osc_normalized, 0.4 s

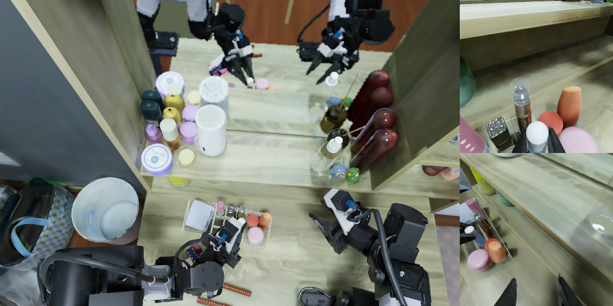R 210 -225 152, 59 63 -51, 73 -68 0, 37. L 180 -46 70, 81 -53 -25, -54 -84 2, 18. Camera 16 -23 896, 40 2 -92, 8 -100 1

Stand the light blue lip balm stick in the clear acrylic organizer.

[0.000, 0.000, 0.000, 0.000, 0.000, 0.000, 0.20, -0.003, -0.004, 0.006, 0.000, 0.000, 0.000, 0.91]
